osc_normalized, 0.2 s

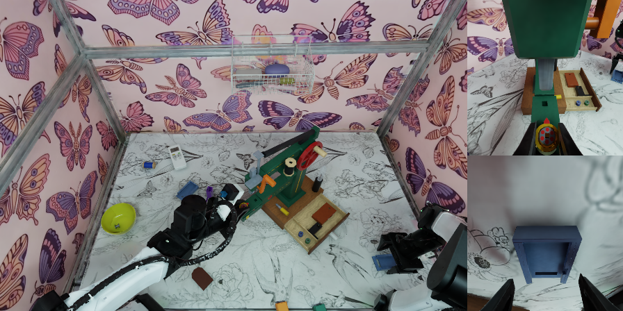R 172 -382 29, -2 25 -97, -100 -8 0, 64. L 261 54 210, 58 -76 -30, -80 -60 0, 23. Camera -108 70 880, 64 1 -77, 0 -100 -2

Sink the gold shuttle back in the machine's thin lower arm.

[-0.004, 0.005, -0.030, 0.000, 0.000, 0.000, -0.41, 0.001, -0.001, -0.010, 0.000, 0.000, 0.000, 0.75]
